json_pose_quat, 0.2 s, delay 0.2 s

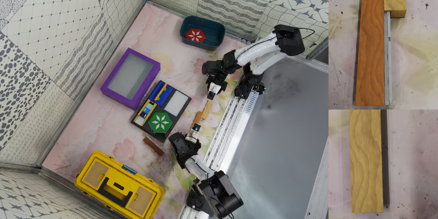R 143 -151 19, 0 42 -91, 100 2 0, 20. L 140 100 19, 1 -70 -72, -100 -1 0, 15. Camera 158 376 1189, 14 -28 -95, -89 -45 0
{"right": {"position": [0.143, -0.151, 0.019], "rotation": [0.153, -0.685, -0.696, -0.152], "gripper": 0.020}, "left": {"position": [0.140, 0.100, 0.019], "rotation": [0.264, 0.659, -0.652, 0.267], "gripper": 0.015}}

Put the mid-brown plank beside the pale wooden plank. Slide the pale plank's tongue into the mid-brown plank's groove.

{"right": {"position": [0.146, -0.150, 0.018], "rotation": [0.151, -0.687, -0.693, -0.154], "gripper": 0.019}, "left": {"position": [0.140, 0.101, 0.017], "rotation": [0.263, 0.661, -0.651, 0.265]}}
